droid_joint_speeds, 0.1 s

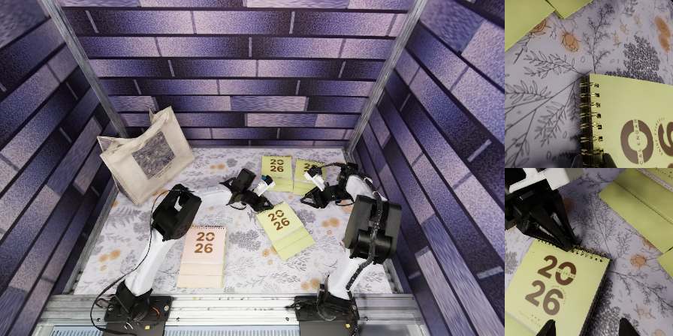R joints -15 103 71 -54 -48 -55, 357 -276 115, 26 69 -68, 72 -60 -35, 44. L joints -40 139 98 -9 39 -4, 376 -141 19, -1 -80 -60, -78 -37 51, 15. Camera -124 -55 882, 64 -1 -77, 0 -100 1

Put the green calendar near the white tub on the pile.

[0.00, 0.00, 0.00, 0.00, 0.00, 0.00, 0.54, 0.00, -0.10, 0.07, -0.16, 0.01, 0.00, 1.00]
